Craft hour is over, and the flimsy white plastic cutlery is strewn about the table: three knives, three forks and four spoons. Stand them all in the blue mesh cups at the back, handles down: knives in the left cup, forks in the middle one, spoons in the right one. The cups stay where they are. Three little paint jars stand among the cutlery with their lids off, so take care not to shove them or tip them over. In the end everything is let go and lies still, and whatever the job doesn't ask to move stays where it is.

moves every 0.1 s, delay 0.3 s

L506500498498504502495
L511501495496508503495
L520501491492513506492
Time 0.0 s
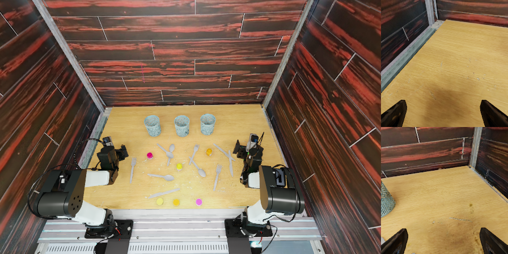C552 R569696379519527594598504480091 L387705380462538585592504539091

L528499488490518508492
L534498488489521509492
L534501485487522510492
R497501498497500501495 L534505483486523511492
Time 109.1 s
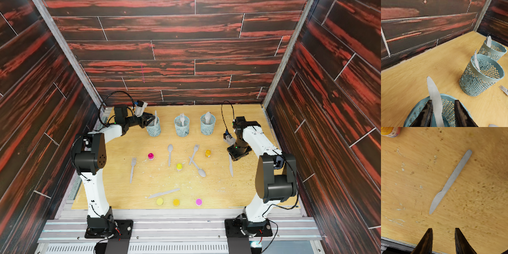C552 R551702354503600500587498549028 L444689423575527560566480427027

L484486469485486511500
L490504462482484512500
R500502501500503500500 L502532460478483513506
R499504502500506500500 L512555461474482513506
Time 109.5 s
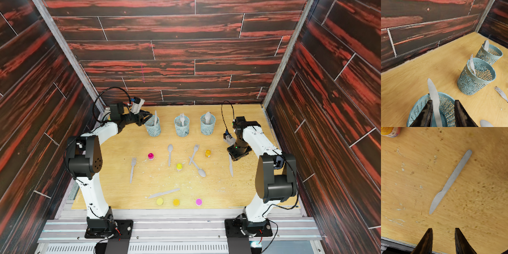C552 R551702354503600500587498549028 L441679419571531563570480431027

R499507504500510500500 L522563466472481513510
R499510505500513499500 L522560470474480513507
R499509504500511499500 L509543480481483510500
R499511505500512500500 L507538482483482511506
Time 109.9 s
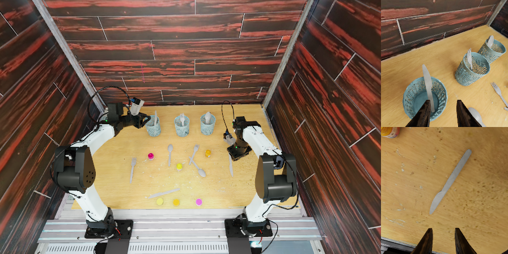C552 R551702354503600500588498547028 L442679409558546567580481444034

R499512506499514500500 L510538481482481511506
R499511505499512499500 L506533484485484510500
R499512505499513499500 L514535481484485510507
R498511507500514500500 L515537483483483512507
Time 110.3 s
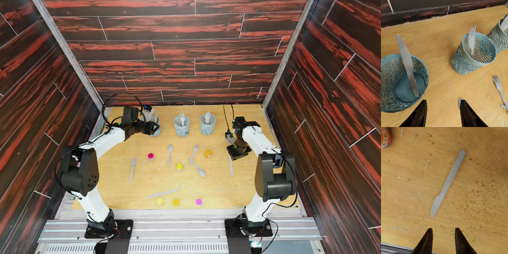C552 R551704355503600500593498537028 L449690403545562564588481457043

R499509506501512500500 L509533488486485510500
R498510506500512499500 L512540486484484511500
R498510505500513499500 L509545483482484512500
R498510505500512500500 L508543485483484512500
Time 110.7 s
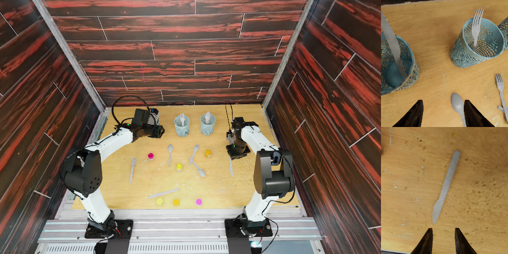C552 R551706357503600498597498526028 L456694398533571562593484468050

R499509505500512499500 L507541484484485512500
R499508504500511499500 L503538483485486512500
R499508503500510499500 L500535485486487512500
R499507503500509499500 L498533486487488511500
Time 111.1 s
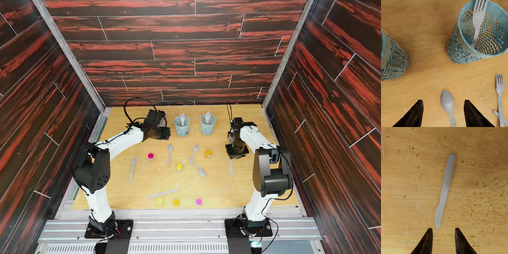C552 R550708358503600498599497515028 L462700396523579557597487479051

R500506503500507500500 L496531486488490510500
R500507502499507500500 L495530486488490511500
R500507502499507499500 L495530486487490511500
R500507502499508499500 L496530486487490512500
